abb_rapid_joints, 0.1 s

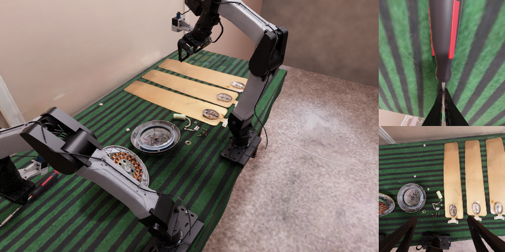R joints -13 76 98 -83 -6 -12, 276 -275 315, 48 1 -88, 0 -100 -1, 95. L joints 21 134 110 -59 1 99, 447 398 31, 11 2 -99, -97 -19 -11, 6. Camera -240 488 700, 43 -65 -63, -83 -56 0
T_ROB_R: MoveAbsJ [-13.0,76.1,97.5,-83.2,-6.4,-11.6], vmax, fine, tool0;
T_ROB_R: g_MoveTo 94.6;
T_ROB_L: MoveAbsJ [20.9,133.8,109.6,-59.5,1.4,99.4], vmax, fine, tool0;
T_ROB_L: g_MoveTo 6.4;

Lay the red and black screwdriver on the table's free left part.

T_ROB_L: MoveAbsJ [20.8,134.0,109.6,-59.5,1.3,99.5], vmax, fine, tool0;
T_ROB_L: g_MoveTo 0.0;
